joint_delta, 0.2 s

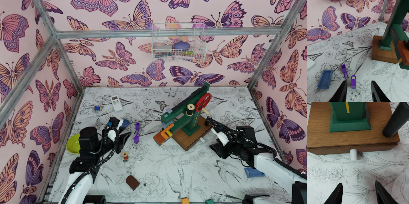R joints 3 70 27 -9 -22 -26, 288 -222 73, 55 40 -73, 59 -81 0, 49. L joints -1 49 27 -3 36 13, 285 200 202, 73 -60 -34, -62 -78 4, 38. Camera -108 70 880, 64 1 -77, 0 -100 -2

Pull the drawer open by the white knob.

R506494518471479486499 L465468527456557520499
